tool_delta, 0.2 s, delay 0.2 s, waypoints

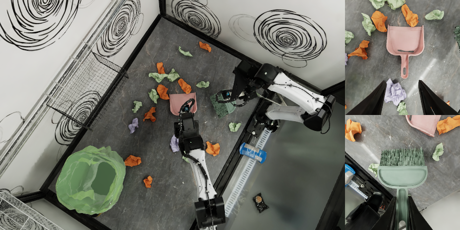R 312 1060 312, -15 99 -6, -33 1 94, 22. L 62 1105 178, -5 89 45, 100 1 9, 64. Camera 1224, 0 98 20, 100 0 0

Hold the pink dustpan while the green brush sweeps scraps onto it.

R503497503505501499478 L499514561495511502490
